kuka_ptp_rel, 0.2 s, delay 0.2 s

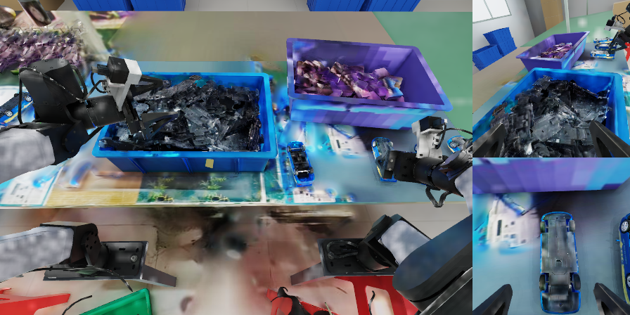R joints -49 52 24 -28 -28 -33, 212 -424 71, 67 -5 -74, -12 -99 -4, 86. L joints -4 65 30 21 57 25, 293 150 214, 46 -87 -15, -88 -43 -21, 91. Camera -84 0 556, 54 -2 -84, -1 -100 1

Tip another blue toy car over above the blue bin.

R: PTP_REL {A1 -0.23, A2 0.23, A3 -0.03, A4 0.14, A5 -0.38, A6 -0.08}
R: GRIP(85.8)
L: GRIP(92.0)
